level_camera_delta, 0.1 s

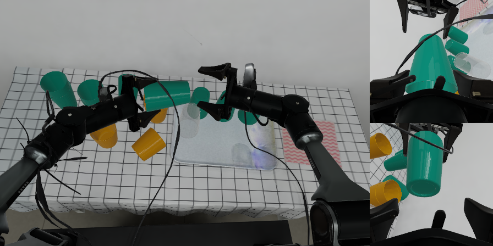R 90 541 380, -88 23 40, -7 -93 37, 99. L -40 558 360, 73 33 60, 8 83 -56, 78. Camera 838, 7 89 45, 100 -8 0

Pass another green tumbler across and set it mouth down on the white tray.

R499501498499500501501 L505488500503501498459
